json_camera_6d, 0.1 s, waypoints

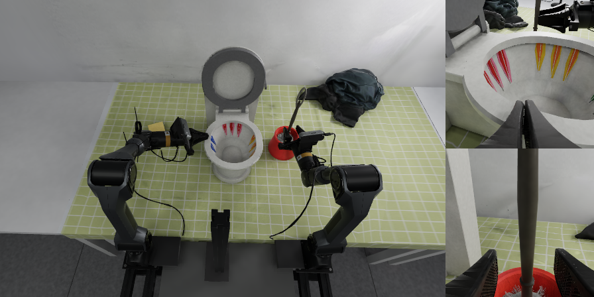R 268 -73 968, -16 -78 61, 99 -13 9, 46. L -66 -45 920, 91 -8 40, 30 79 -53, 0. Camera 934, 1 -54 -84
{"right": {"position": [0.268, -0.073, 0.968], "rotation": [-0.008, -0.616, -0.788, 0.987, -0.130, 0.091], "gripper": 0.046}, "left": {"position": [-0.066, -0.045, 0.920], "rotation": [0.277, -0.606, -0.746, 0.305, 0.791, -0.530], "gripper": 0.000}}

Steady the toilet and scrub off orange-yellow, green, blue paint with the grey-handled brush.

{"right": {"position": [0.265, -0.100, 0.989], "rotation": [-0.003, -0.589, -0.808, 0.989, -0.123, 0.086], "gripper": 0.046}, "left": {"position": [-0.065, -0.037, 0.933], "rotation": [0.280, -0.605, -0.745, 0.312, 0.791, -0.526], "gripper": 0.000}}
